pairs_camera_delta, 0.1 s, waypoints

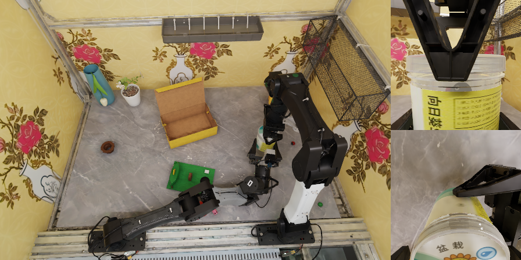R 279 8 855, 1 60 80, -20 78 -59, 88. L 278 53 896, 16 -97 21, 99 14 -8, 72. Camera 919, -2 -55 -84

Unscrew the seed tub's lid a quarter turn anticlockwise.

R: position x=+0 y=+2 z=-2 rotation rx=-0.7 ry=+0.2 rz=-0.3 | L: position x=+0 y=+0 z=+1 rotation rx=+0.0 ry=-0.8 rz=-0.3 grip=-9
